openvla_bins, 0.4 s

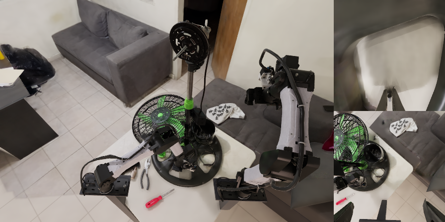R 381 -40 754, 2 19 98, 100 1 -3, 92. L 85 388 1212, 11 66 74, -28 74 -61, 5. Camera 1200, -3 -63 -78

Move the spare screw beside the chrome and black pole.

128 128 128 128 128 128 255 128 129 128 128 130 128 5
